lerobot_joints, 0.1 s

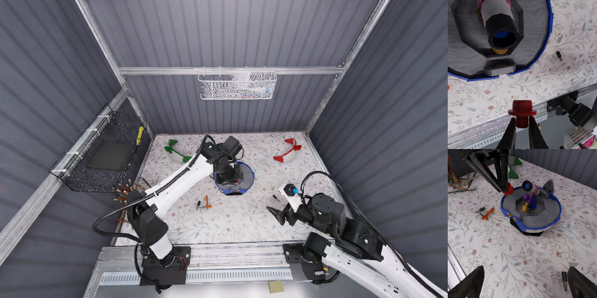R joints 45 26 36 -41 1 1, 157 -150 210, 63 61 -49, 69 -72 -1, 89. L joints -44 100 99 -72 17 -46, 241 3 202, 2 -40 -92, -2 -92 40, 12. Camera -59 56 792, 64 -1 -77, -2 -100 -1
{"right_j1.pos": 44.7, "right_j2.pos": 25.6, "right_j3.pos": 36.5, "right_j4.pos": -40.6, "right_j5.pos": 1.0, "right_j6.pos": 0.9, "right_grip.pos": 99, "left_j1.pos": -44.1, "left_j2.pos": 100.1, "left_j3.pos": 99.4, "left_j4.pos": -71.7, "left_j5.pos": 16.9, "left_j6.pos": -45.5, "left_grip.pos": 13}

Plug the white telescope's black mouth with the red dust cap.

{"right_j1.pos": 44.7, "right_j2.pos": 25.6, "right_j3.pos": 36.5, "right_j4.pos": -40.6, "right_j5.pos": 1.0, "right_j6.pos": 0.9, "right_grip.pos": 100, "left_j1.pos": -40.9, "left_j2.pos": 102.7, "left_j3.pos": 104.0, "left_j4.pos": -73.0, "left_j5.pos": 19.4, "left_j6.pos": -56.0, "left_grip.pos": 0}
